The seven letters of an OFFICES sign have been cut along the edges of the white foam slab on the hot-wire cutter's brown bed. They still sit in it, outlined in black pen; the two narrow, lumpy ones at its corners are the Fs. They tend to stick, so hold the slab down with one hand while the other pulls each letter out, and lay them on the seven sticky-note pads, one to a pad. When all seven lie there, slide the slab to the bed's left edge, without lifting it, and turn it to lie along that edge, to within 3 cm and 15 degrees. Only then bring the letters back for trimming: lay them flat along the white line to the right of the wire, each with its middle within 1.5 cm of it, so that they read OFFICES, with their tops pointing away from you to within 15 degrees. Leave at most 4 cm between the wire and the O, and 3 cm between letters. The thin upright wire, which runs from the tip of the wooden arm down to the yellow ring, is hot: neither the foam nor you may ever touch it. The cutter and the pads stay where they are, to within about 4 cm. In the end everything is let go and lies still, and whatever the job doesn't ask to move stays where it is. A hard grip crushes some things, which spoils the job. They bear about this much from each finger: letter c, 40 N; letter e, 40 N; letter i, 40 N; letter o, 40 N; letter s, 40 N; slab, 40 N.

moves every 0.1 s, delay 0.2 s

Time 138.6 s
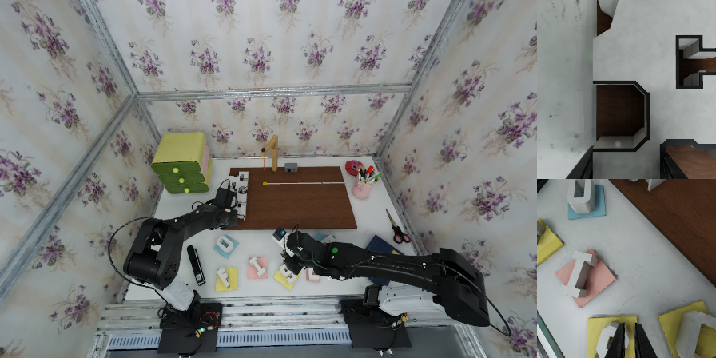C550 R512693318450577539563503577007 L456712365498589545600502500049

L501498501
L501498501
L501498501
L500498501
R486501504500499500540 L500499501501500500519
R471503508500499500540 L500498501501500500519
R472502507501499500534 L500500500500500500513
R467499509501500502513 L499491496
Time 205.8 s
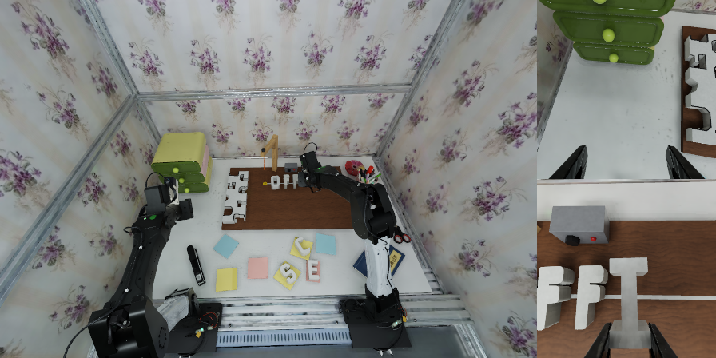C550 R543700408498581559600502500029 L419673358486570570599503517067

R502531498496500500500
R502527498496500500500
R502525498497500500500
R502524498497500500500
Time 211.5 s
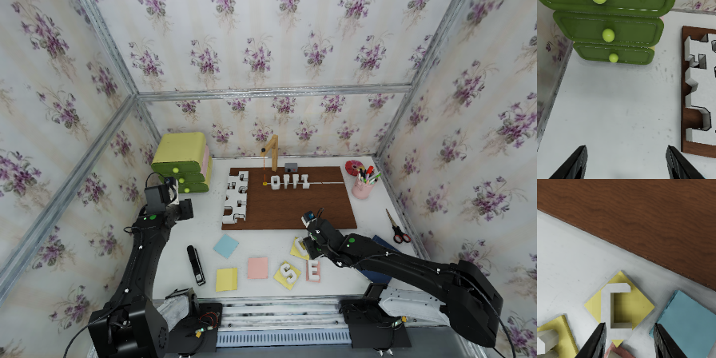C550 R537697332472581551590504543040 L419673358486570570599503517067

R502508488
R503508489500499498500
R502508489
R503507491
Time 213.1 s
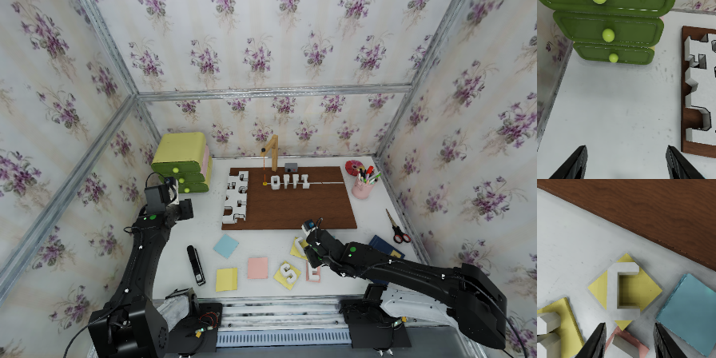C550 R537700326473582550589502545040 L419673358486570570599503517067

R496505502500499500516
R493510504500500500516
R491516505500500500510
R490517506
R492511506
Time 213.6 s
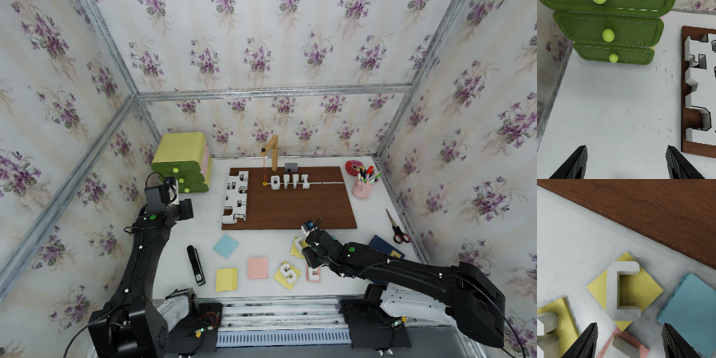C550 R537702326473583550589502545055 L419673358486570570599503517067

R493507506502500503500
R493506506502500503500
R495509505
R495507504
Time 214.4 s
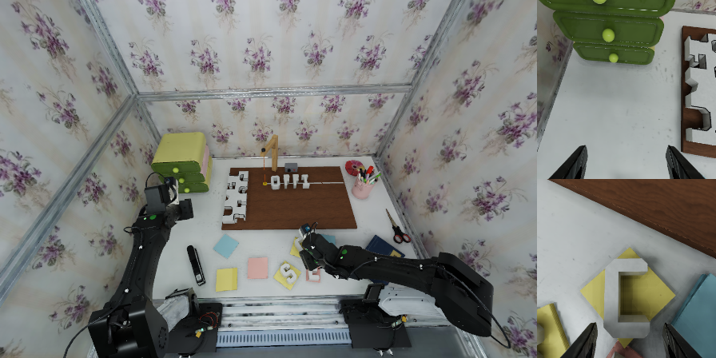C550 R536709326473583549589502545055 L419673358486570570599503517067

R496505504
R496502504
R496501504
R497501503
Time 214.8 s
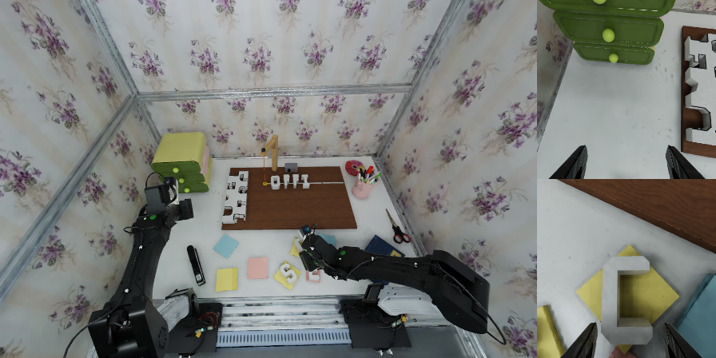C550 R536711326473583549589502545055 L419673358486570570599503517067

R497501502
R498501502
R498501502
R499500502
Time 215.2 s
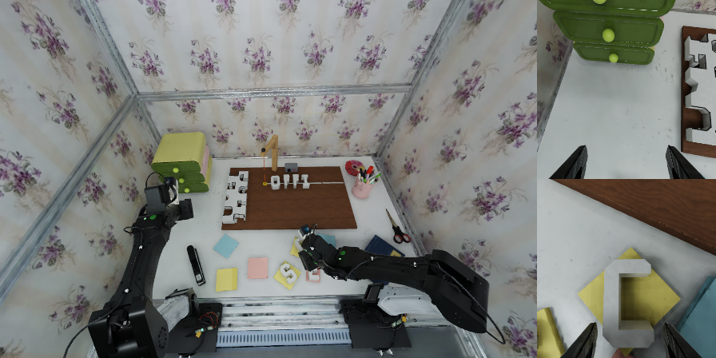C550 R535711327473582550589502545055 L419673358486570570599503517067

R499500501
hold
hold
hold
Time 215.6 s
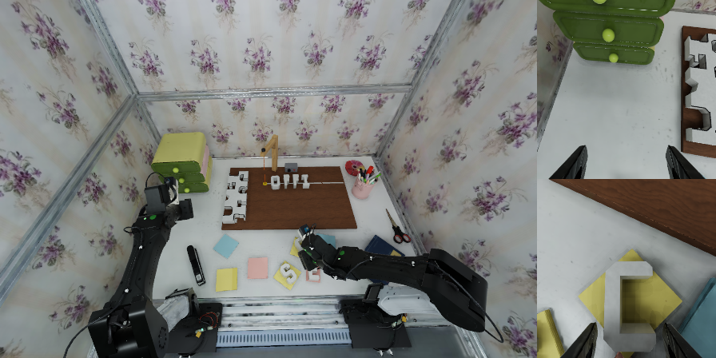C550 R535711327473582550589502545055 L419673358486570570599503517067

R500500500500500500494
R500500499500500500494
R500500499500500500488
R500500500500500500488
R500500500500500500488
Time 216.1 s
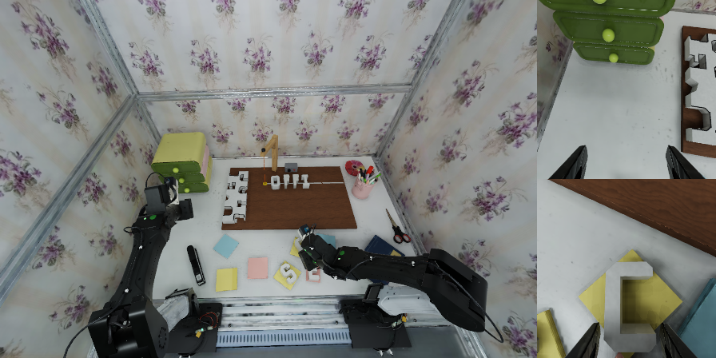C550 R535711327472582550589502545048 L419673358486570570599503517067

R500500500500500500488
R500500500500500500491
R500500500500500500494
R500500500500500500494
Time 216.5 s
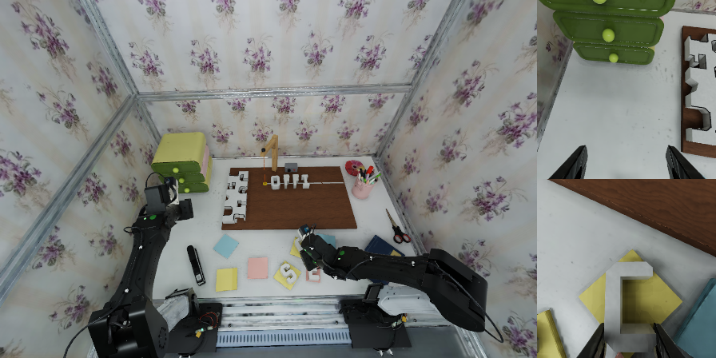C550 R535711327472582550589502545037 L419673358486570570599503517067

R500488500500500500504
R500475500
R500464500
R498455501
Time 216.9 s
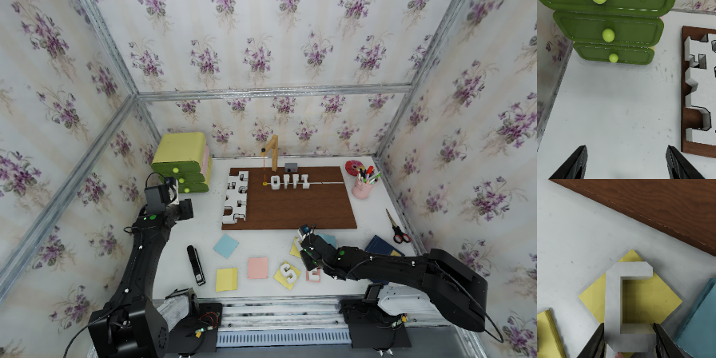C550 R535710327473582550589502545037 L419673358486570570599503517067

R500468500
R503484497
R505496496498500497500
R504497497
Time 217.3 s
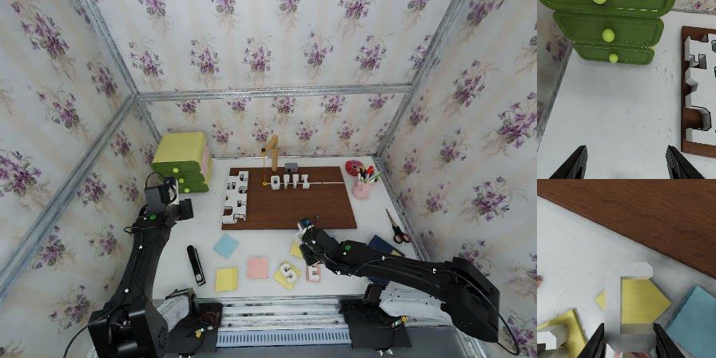C550 R533699328471581551589503545037 L419673358486570570599503517067

R501495500
R500493501
R498493501
R498493501
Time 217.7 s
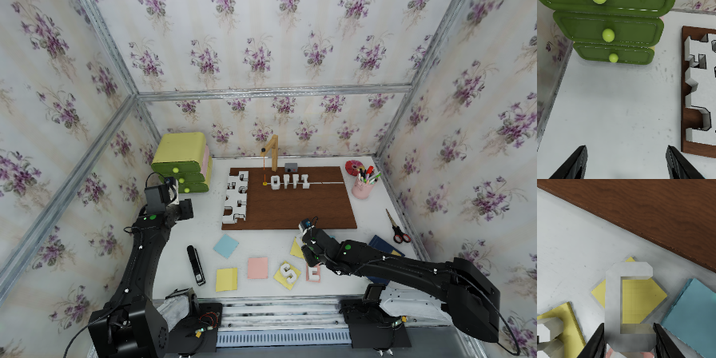C550 R535700326474583549589502545037 L419673358486570570599503517067

R498495502
R500498501
hold
hold
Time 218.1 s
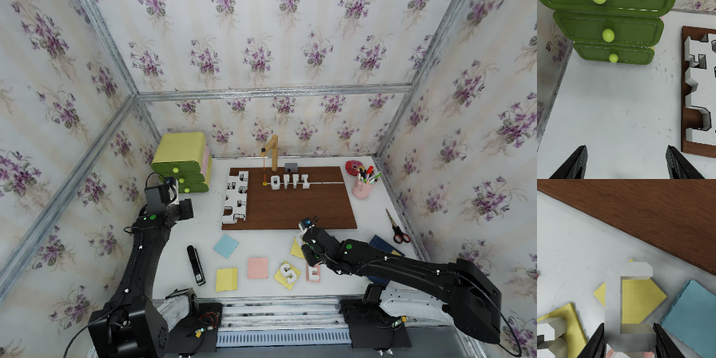C550 R535699327473582550589502545037 L419673358486570570599503517067

hold
R505500515500503500500
R509499529500505500500
R508499529500504500500
R506500532500503500500
R505501534500502501500
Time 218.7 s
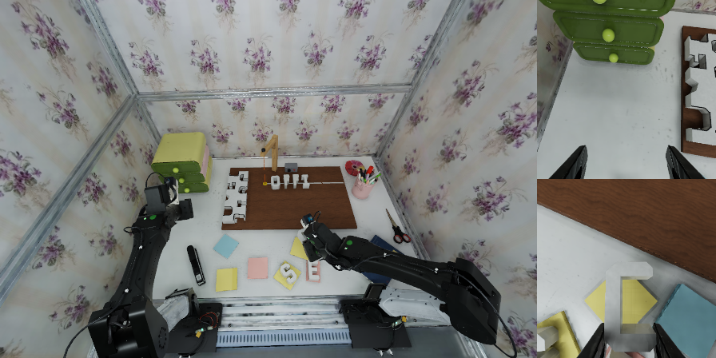C550 R537698332476582551592502540037 L419673358486570570599503517067

R507501541500503501500
R508501544501504501500
R506500544501503502500
R507500545501503502500
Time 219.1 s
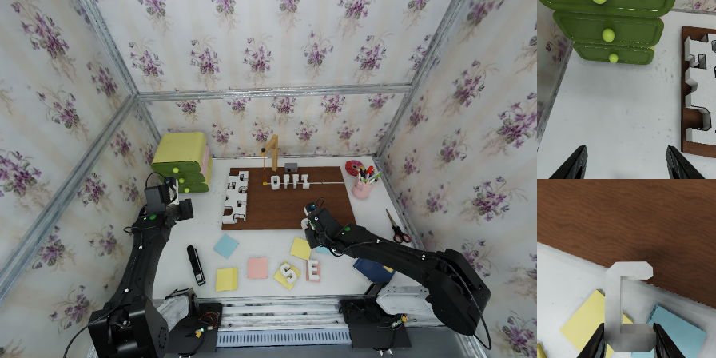C550 R541698343481583552594501533037 L419673358486570570599503517067

R504500534
R504501533501501501500
R505502535500502501500
R508503543500504501500
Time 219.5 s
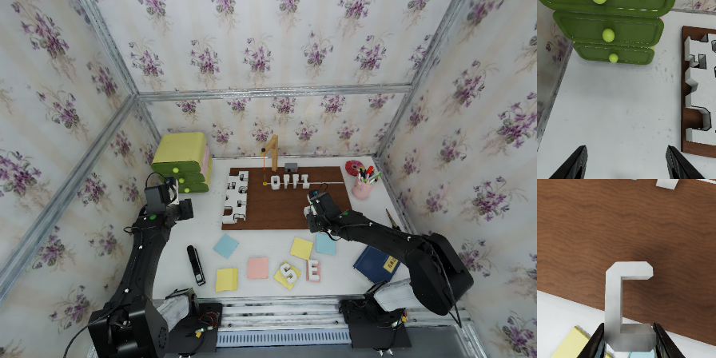C550 R544698356484582554596501527037 L419673358486570570599503517067

R506503534500503501500
R506503533500503501500
R507503534500503501500
R511504542500505501500
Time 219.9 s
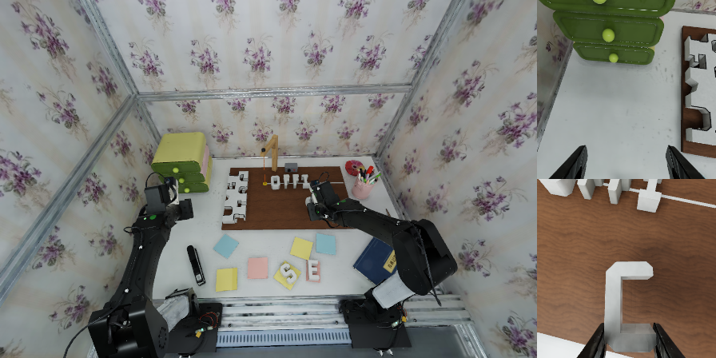C550 R546697367487582555598501522037 L419673358486570570599503517067

R509506531499503501500
R509507531499503501500
R509508532498503501500
R512508540498505501500
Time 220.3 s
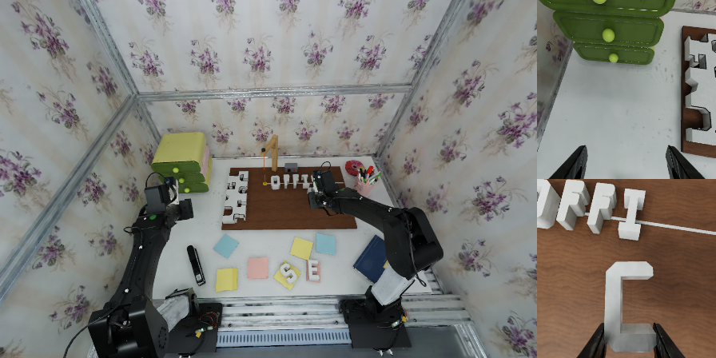C550 R549696379490581557599502516037 L419673358486570570599503517067

R510509530497504500500
R510511528497504500500
R511512529496504500500
R514513537497506500500
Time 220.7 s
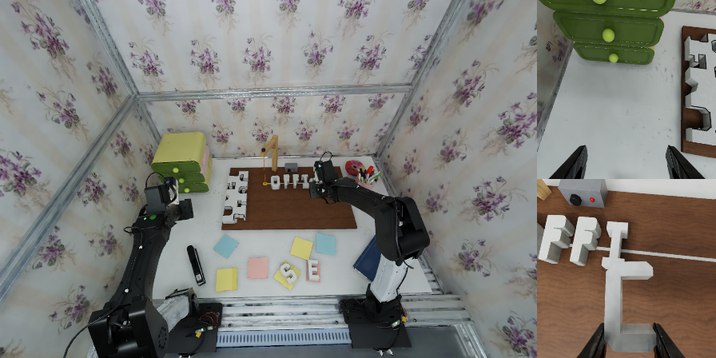C550 R551695391492580559599502510037 L419673358486570570599503517068

R513513527497505500500
R512519521496505500500
R510524518496505500500
R510526521496505500500
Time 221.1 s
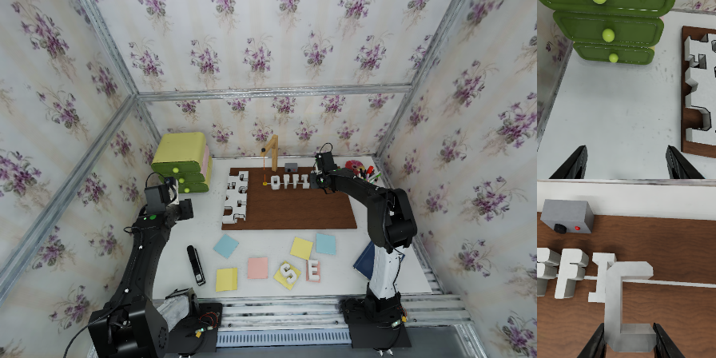C550 R554695402495580560600502505037 L419673358486570570599503517068

R510525517496505500500
R508524509497504500500
R506523503497503500500
R504524500
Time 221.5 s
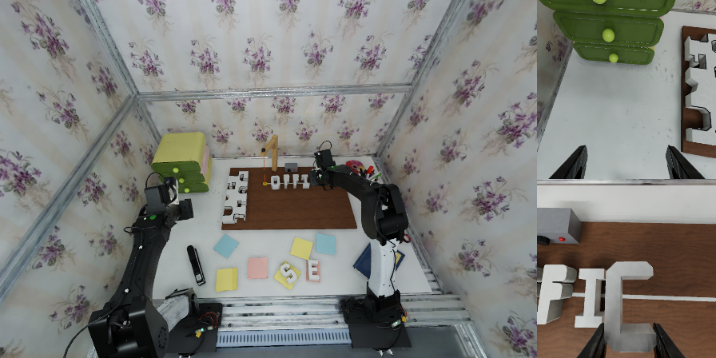C550 R555699409497581558600503502037 L419673358486570570599503517068

R503525501
R504526501
R504528500
R504529499
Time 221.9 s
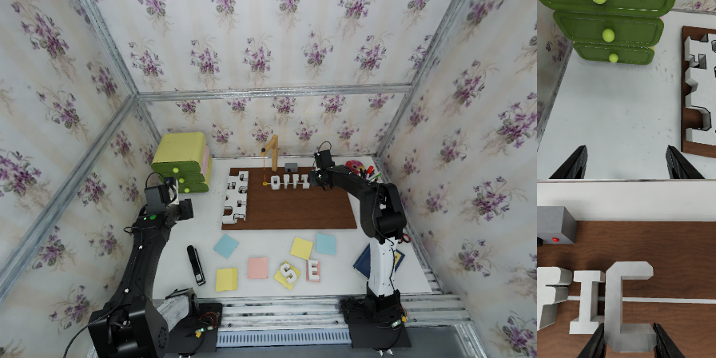C550 R555701409497581558600503501038 L419673358486570570599503517068

R504528498
R504525498
R504522498
R504520498
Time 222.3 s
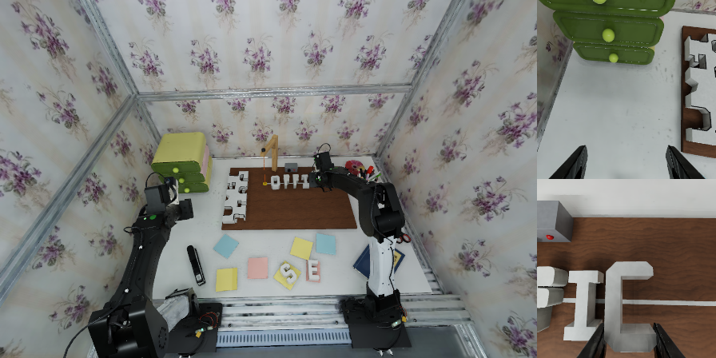C550 R555704410497581558600503501038 L419673358486570570599503517068

R504520498
R504520497
R504520497
R504518497
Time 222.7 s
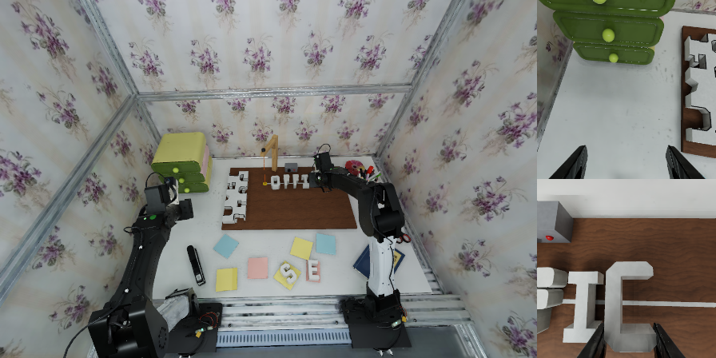C550 R555704410497581558600503501038 L419673358486570570599503517068

R503511498
R502503500
hold
hold
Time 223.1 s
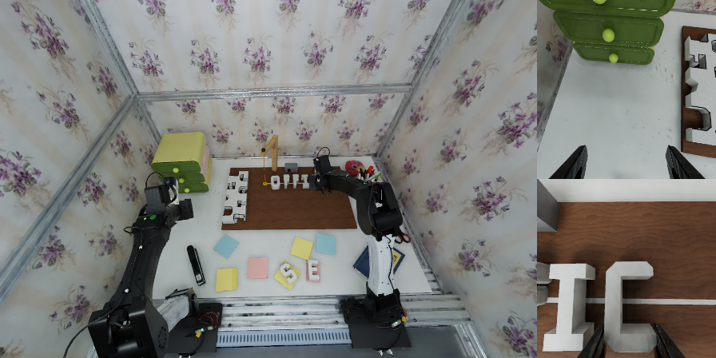C550 R556709409498583556600502500038 L419673358486570570599503517068

hold
hold
R500500500500499500514
R500499500500499500510
R500500500500499500506
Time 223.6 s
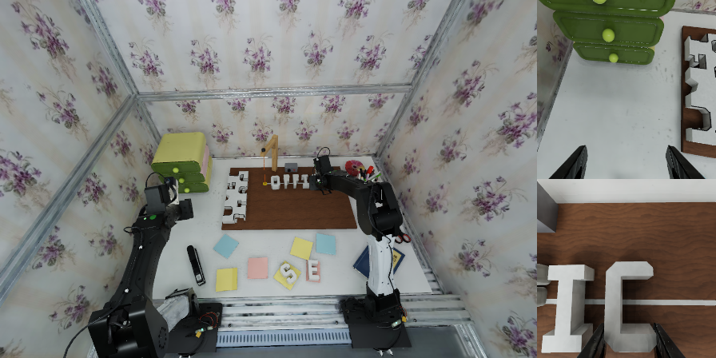C550 R556709409498583556600502499039 L419673358486570570599503517068

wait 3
R499487499
R499475499
R499461494
R498446492
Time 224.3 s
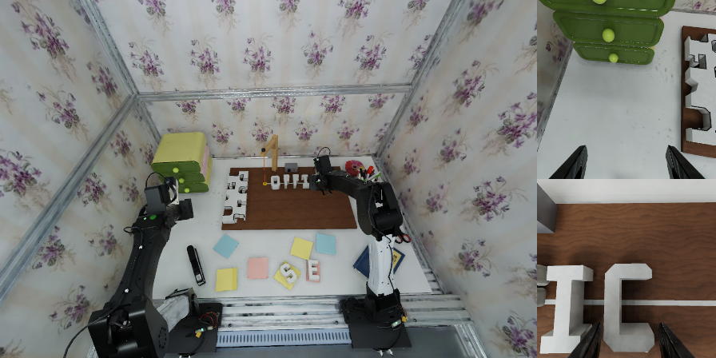C550 R557709409499583556600502499048 L419673358486570570599503517068

R497439482503500501500
R496438474504500501500
R493456463503500501500
R492478453
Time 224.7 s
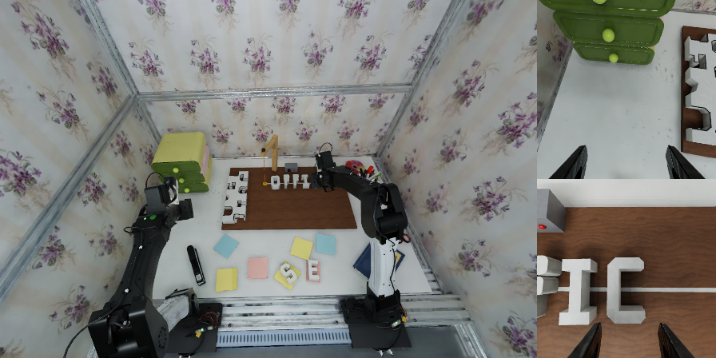C550 R557700406499583555600502499048 L419673358486570570599503517068

R490494462
R488496465
R488491467
R489488462504502500500
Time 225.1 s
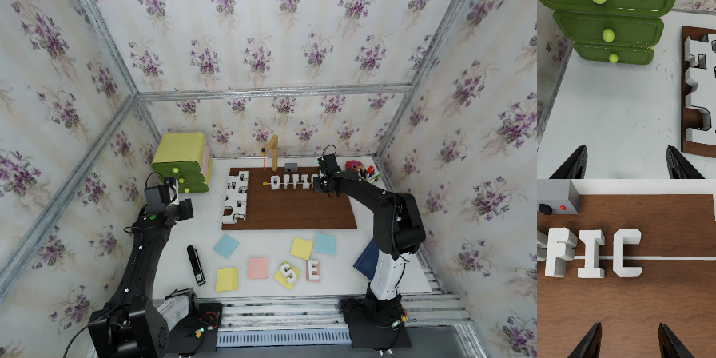C550 R557695393498584554600502500048 L419673358486570570599503517068

R487484462505502501500
R487484463506502501500
R488487461505503502500
R491488473505503501500
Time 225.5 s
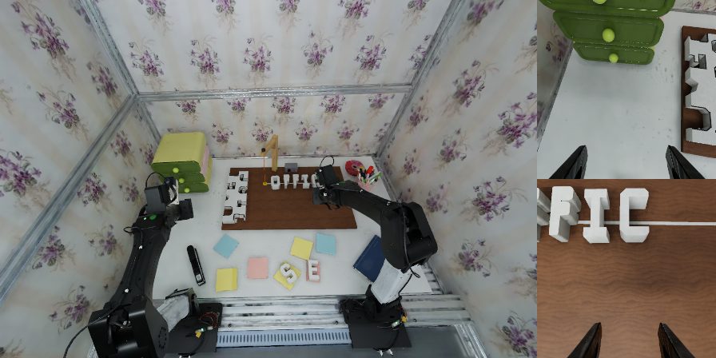C550 R555696380499585553600501500048 L419673358486570570599503517068

R492489473505503501500
R492490470505503501500
R491493460504503501500
R492490472504503501500
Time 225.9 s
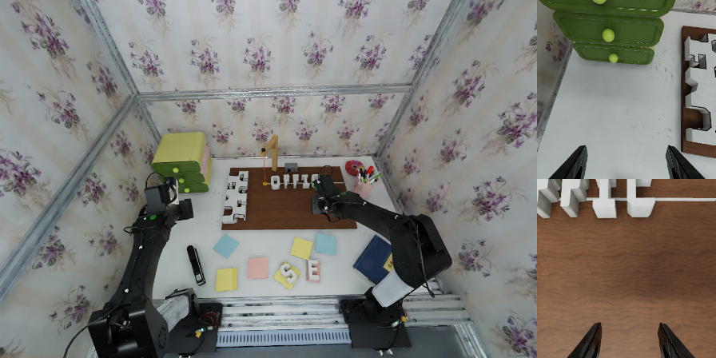C550 R552696369499584554600501500048 L419673358486570570599503517068

R493491472503503501500
R494494468502504501500
R493497456501503500500
R496495467501503500500
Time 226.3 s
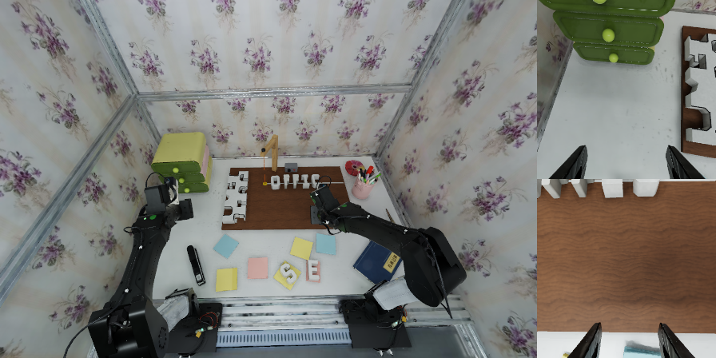C550 R550696359499583556600502499048 L419673358486570570599503517068

R498495468502504500500
R498497465502505500500
R496500455501504499500
R498497466501504500500
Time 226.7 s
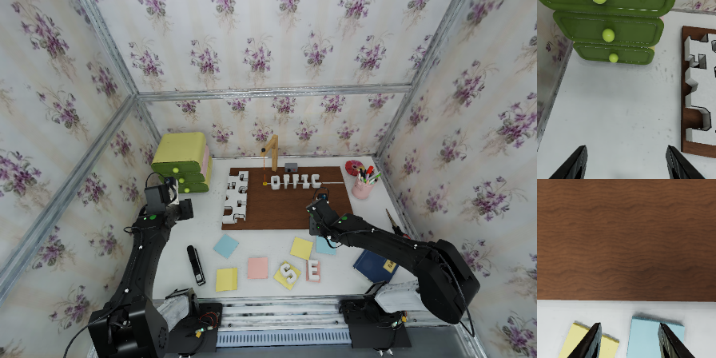C550 R547696348498583556600503500048 L419673358486570570599503517068

R501497468501505499500
R502499464501505499500
R500500456501504498500
R502499466501505499500
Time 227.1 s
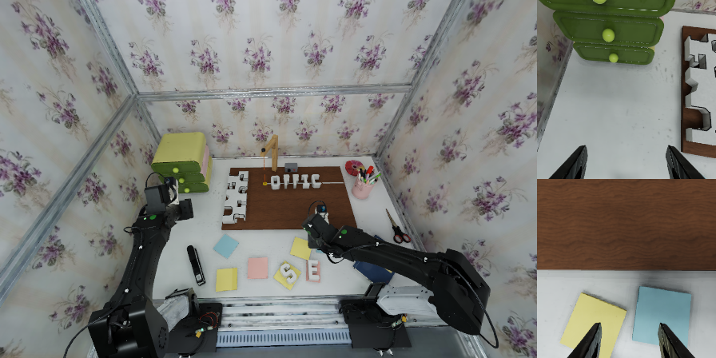C550 R544697336497583556600504500048 L419673358486570570599503517068

R505498468501507499500
R505499465501507498500
R503500458501505498500
R504500459501505498500
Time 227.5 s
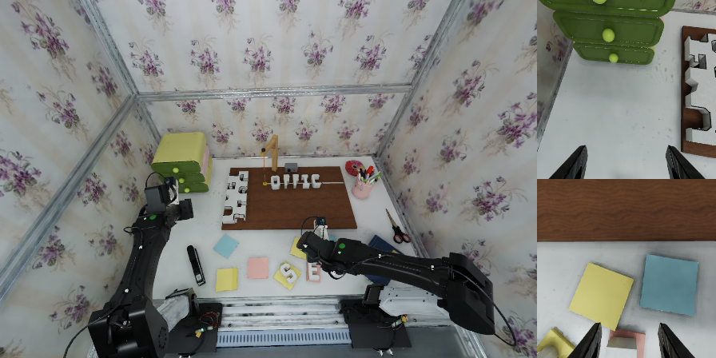C550 R542698325497583556600504500048 L419673358486570570599503517068

R508500465502507498500
R510499472503508498500
R510499479503507498500
R510500485503507497500
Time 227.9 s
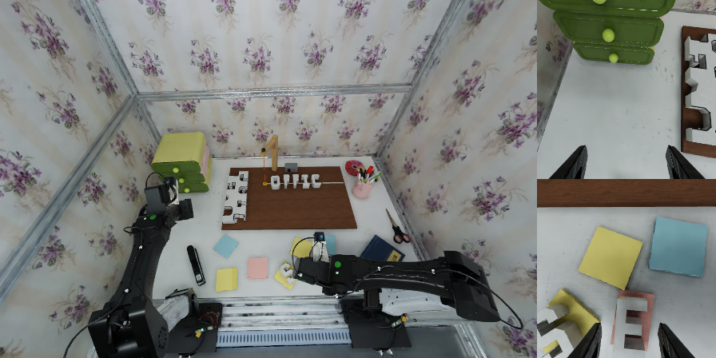C550 R539699311496584555600505501048 L419673358486570570599503517068

R510500489503506497500
R509500491503504497500
R508498493503503497500
R507498494503502497500
